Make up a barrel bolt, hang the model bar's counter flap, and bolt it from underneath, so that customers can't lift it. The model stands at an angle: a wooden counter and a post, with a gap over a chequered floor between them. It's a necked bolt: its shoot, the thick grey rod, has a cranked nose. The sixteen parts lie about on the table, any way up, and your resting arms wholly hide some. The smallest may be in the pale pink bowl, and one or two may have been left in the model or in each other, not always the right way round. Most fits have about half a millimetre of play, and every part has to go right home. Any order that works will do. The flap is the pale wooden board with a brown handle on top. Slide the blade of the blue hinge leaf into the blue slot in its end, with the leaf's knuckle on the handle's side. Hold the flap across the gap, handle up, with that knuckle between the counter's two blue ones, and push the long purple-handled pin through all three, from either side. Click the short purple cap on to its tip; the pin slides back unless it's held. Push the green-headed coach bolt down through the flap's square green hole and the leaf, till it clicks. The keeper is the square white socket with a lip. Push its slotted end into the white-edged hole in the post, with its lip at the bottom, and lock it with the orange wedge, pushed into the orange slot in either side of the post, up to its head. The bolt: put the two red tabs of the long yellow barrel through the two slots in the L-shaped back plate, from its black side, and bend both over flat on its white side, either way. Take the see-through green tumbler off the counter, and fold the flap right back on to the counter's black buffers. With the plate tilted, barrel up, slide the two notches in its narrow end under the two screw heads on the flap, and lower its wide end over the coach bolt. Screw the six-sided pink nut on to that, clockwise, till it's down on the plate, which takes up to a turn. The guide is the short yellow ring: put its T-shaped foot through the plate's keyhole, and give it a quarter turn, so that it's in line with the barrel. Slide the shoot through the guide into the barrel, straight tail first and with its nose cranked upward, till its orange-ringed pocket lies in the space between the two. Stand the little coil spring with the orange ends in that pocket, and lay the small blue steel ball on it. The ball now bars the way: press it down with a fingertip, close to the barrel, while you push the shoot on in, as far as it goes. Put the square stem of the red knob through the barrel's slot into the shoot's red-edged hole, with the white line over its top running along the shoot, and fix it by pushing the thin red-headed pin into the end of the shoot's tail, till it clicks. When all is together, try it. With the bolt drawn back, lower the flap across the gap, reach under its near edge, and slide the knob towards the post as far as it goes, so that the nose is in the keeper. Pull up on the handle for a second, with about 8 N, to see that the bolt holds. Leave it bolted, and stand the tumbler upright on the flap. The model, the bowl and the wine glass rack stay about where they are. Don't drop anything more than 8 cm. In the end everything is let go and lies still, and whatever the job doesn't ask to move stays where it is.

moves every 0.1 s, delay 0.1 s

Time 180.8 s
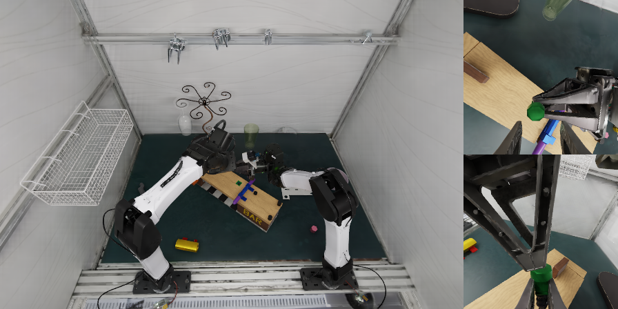C549 R499673382400506494492476597013 L499667378528582550594467501038

L499512504
L499512504
L499513504
L499514504
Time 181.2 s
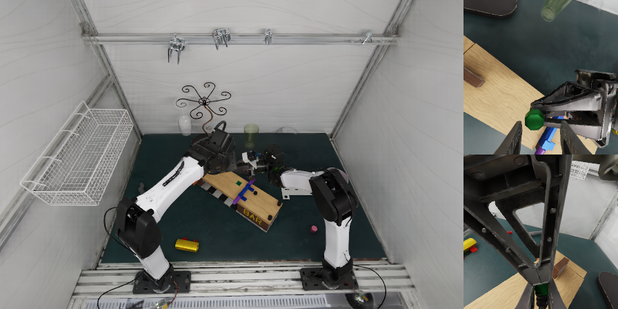C549 R499673382400506494492476597013 L499669380529581551594466500038

L498514502
L497511501
L496509500
L496508500
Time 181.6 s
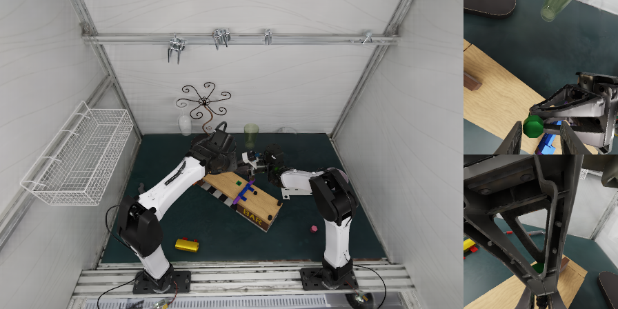C549 R499673382400506494492476597013 L500670381530581551594465500038

L496508500
L496508500
L497508499499500501461
L498505499499500501461
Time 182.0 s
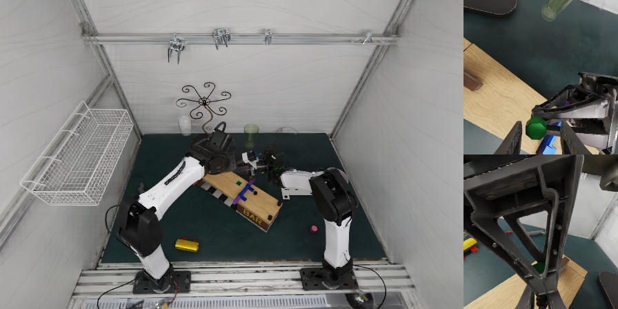C549 R500673382400506494492476597013 L499671381529581551594466501029

L502501499500501500480
R499498500 L501500498500501500480
R499498501 L501500499500501500480
R499498501
hold
hold
hold
R499498501
hold
R499498500
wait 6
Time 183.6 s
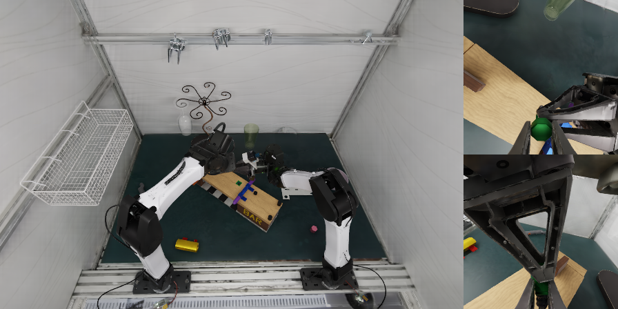C549 R500674382400507494493476597013 L499672381529581550594466501021

R500500500500500500516
R500500499500500500516 L500500500
R515500500500500500513
R530500500 L499499501
R546503497502503497500 L498499502
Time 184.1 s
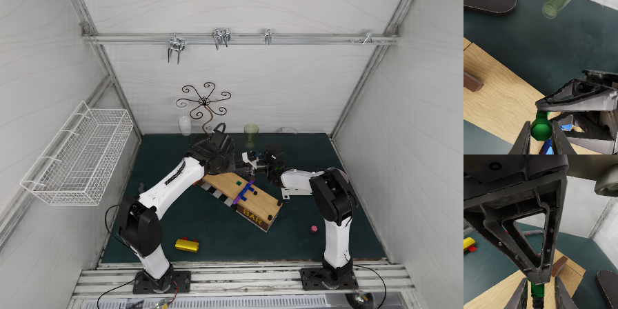C549 R500673383400507495493476597027 L499672381530582550594466499021

R558508493505507494500 L498499502
R563521486507510490500 L506504498498510508490
R562534481509512487500 L514508494496523515490
R559551481509514485500 L520510492494533521490
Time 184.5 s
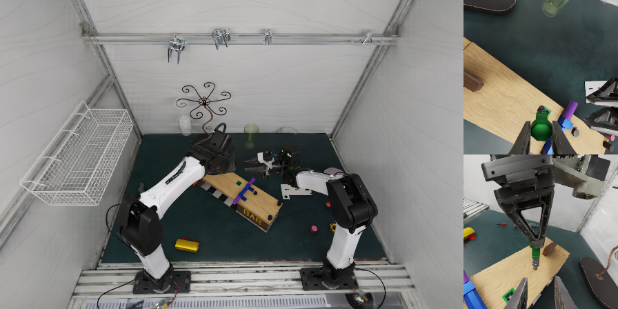C549 R517671383401510505501468595027 L499673381529583547595469496021

R556561483508515484500 L522510487493539524490
R553567485508514485500 L520511483492540525490
R551568486509514486500 L516512481492540526490
R535549489507509490500 L508518481493532521490
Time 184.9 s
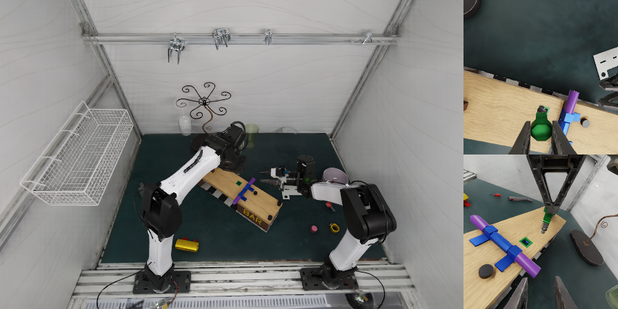C549 R535686378405522522511459591027 L508677381524591533593488464021

R519527493506504493500 L501522483494525517490
R507511497505501496500 L495516486495515512490
R504510496 L495508493498508507490
R503509495 L496502497499504504490
